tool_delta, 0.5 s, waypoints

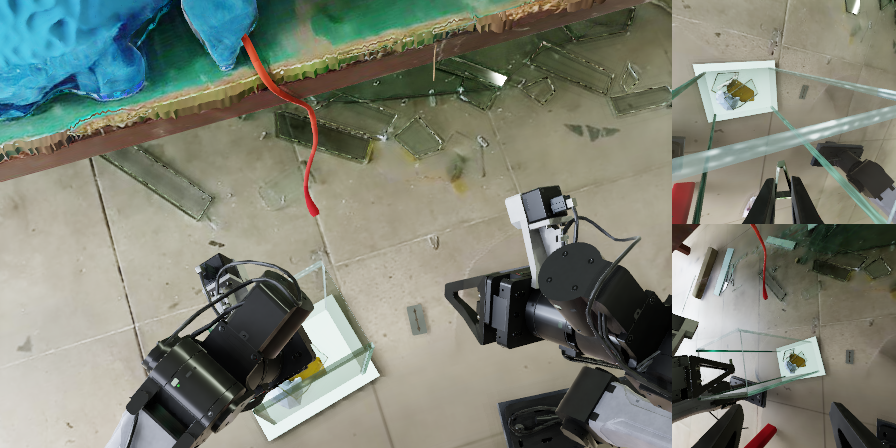R 145 920 172, -60 71 37, 80 55 25, 63. L -53 1016 122, 29 93 24, 81 -37 45, 13. Camera 1321, 0 97 25, 100 0 0

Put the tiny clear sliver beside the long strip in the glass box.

R500500500500500500499 L500504498498500500496
